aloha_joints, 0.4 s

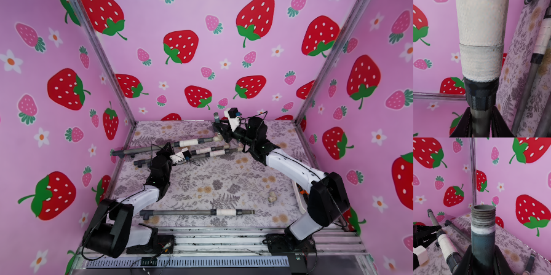R joints 30 92 71 16 -23 -1, 415 3 332, 61 79 -5, 79 -61 -2, 21. L joints -16 75 27 43 -16 78, 395 241 197, 99 0 -12, -12 -19 -97, 22. Camera -133 45 894, 64 1 -77, -1 -100 -2
[-0.277, 1.311, 0.464, 0.753, -0.275, 1.359, 0.23, 0.522, 1.609, 1.247, 0.282, -0.407, -0.026, 0.23]

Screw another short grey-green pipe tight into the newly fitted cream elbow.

[-0.374, 1.216, 0.437, 0.674, -0.460, 1.368, 0.00, 0.700, 1.590, 1.201, 0.327, 0.204, -0.060, 0.00]
